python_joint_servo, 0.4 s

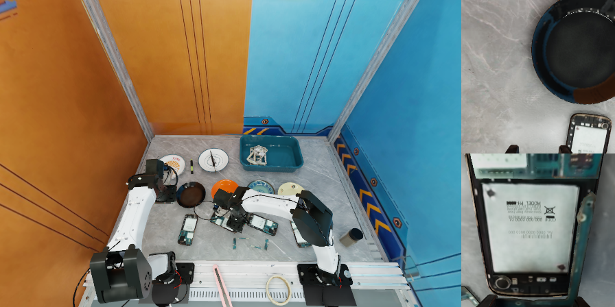R joints 61 118 86 -59 0 -4, 183 30 28, -1 -1 -100, 91 -42 0, 47. L joints 6 71 58 -60 2 5, 257 325 141, 32 0 -95, 1 -100 0, 27. Camera -125 64 874, 65 0 -76, 1 -100 0
right.servo_j([1.064, 2.056, 1.506, -1.029, -0.006, -0.072])
right.gripper.move(0.047)
left.servo_j([0.105, 1.233, 1.017, -1.044, 0.041, 0.095])
left.gripper.move(0.027)

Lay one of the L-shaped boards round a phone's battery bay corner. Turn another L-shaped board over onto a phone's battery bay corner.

right.servo_j([1.056, 2.067, 1.507, -1.025, -0.002, -0.078])
right.gripper.move(0.042)
left.gripper.move(0.028)
